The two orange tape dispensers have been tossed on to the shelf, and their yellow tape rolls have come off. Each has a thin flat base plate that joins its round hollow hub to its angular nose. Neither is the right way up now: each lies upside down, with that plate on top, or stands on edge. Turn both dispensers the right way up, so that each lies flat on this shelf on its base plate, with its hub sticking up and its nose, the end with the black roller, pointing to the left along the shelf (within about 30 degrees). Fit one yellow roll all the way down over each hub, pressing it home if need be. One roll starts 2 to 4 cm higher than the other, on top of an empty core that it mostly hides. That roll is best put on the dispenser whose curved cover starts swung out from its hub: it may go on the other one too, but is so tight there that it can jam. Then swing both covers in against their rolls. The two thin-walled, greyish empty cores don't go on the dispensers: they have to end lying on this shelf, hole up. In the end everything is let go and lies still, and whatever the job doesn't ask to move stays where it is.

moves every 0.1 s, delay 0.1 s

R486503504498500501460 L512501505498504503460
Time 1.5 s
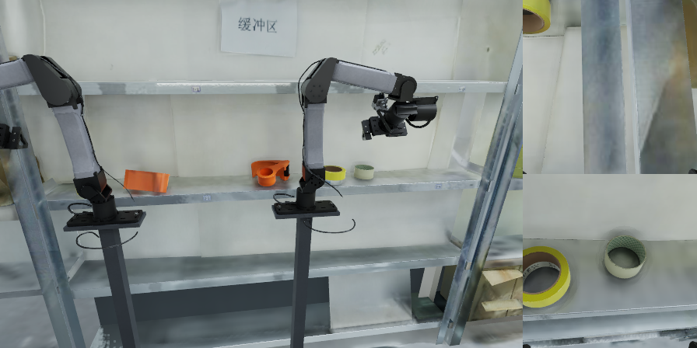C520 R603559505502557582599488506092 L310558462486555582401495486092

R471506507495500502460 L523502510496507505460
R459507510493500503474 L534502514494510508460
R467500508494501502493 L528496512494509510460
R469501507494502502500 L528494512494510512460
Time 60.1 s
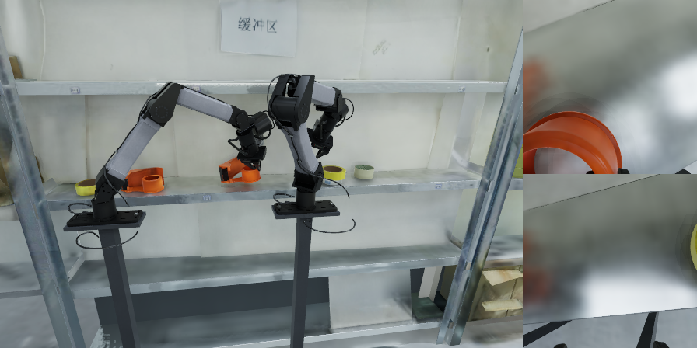C520 R547582518477585547596526499051 L497597521523586545594491469013

R531512520498496483500 L472534495494497514490
R525510519499496486500 L473531495494497513490
R520509517499497489500 L476523495495498511490
R516509514499497491500 L483512495497499508490
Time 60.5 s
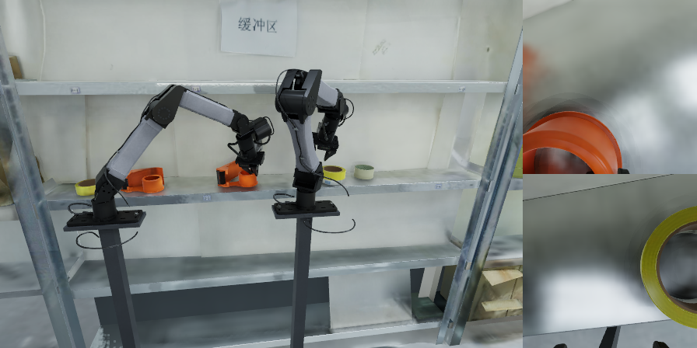C520 R557586523490589544599511500051 L493603521517589543595497470013

R513508512500497493500 L490505496498499504490
R510507510500497494500 L493504496498499503490
R508507509499497495500 L495503497
R506507509499497496500 L495503497
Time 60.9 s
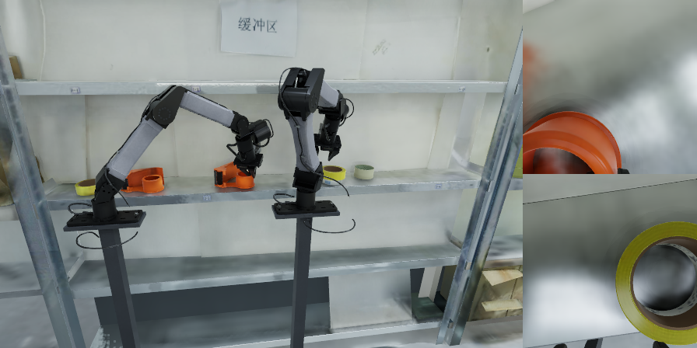C520 R561587526497590544600504500051 L491604521514589543596499471013

R506507508499497497500 L496503497
R506507508499497497500 L497503497
R504506506499497498500 L497502497
R502505505499497498500 L497503497
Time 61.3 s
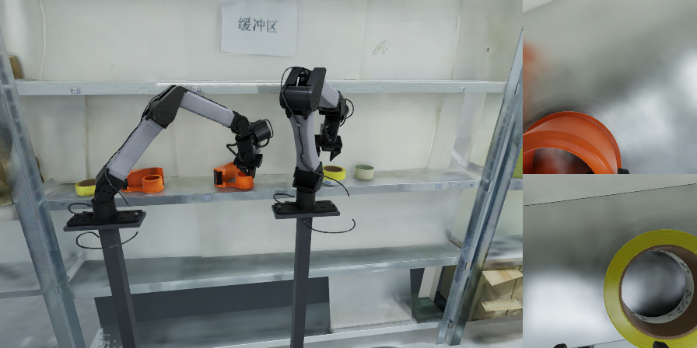C520 R563588528500590544600501500051 L491604521513590542596500471013

R500504504499496499500 L497502497
R499504503499496499500 L497502497
R498505503499496500500 L497502497
R498505502498497500500 L497502497
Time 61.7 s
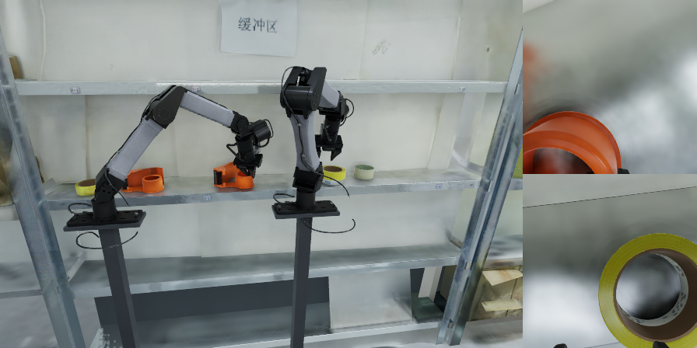C520 R564588529501590544600499500051 L491604521513590543596500471013

R498505502 L498502497
R499503501 L498502497
L498502497
L498502497
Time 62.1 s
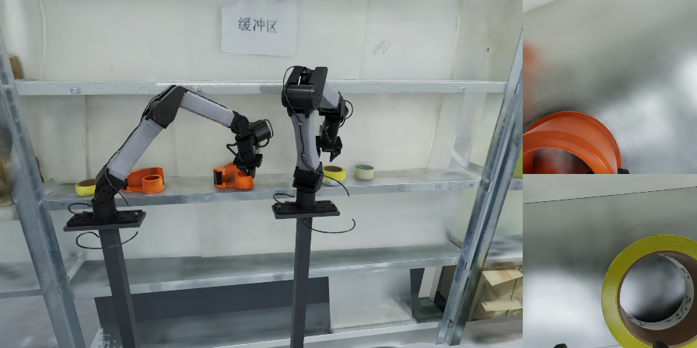C520 R563589529499590543600499503051 L491604521513590543596500471013

L498502497
L498502497499501501534
L498502497499501501534
L500501498499501500525
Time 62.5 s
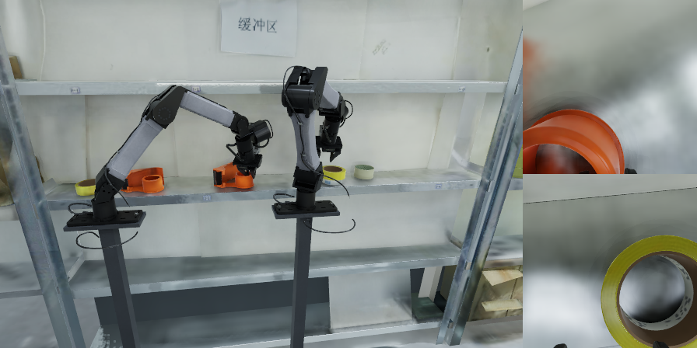C520 R563589529500590543600499503051 L489605520511590541596502471033

L508495503501501496500
L512493505502501495500
L512493505503501494500
L512493505503501494500
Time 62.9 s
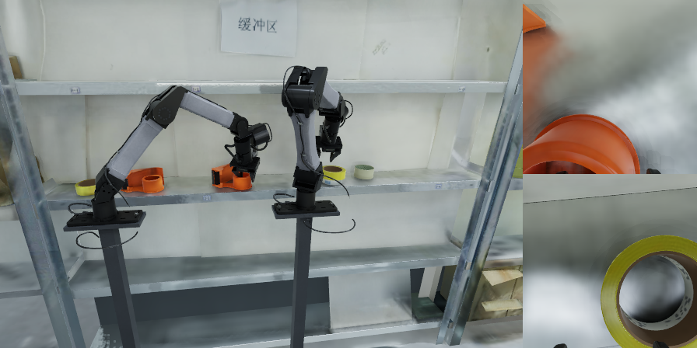C520 R563589529500590543600499503051 L486607519507592539596505471046

L512493505502500495500
L509495503502500496500
L506486502501500497500
L506476502
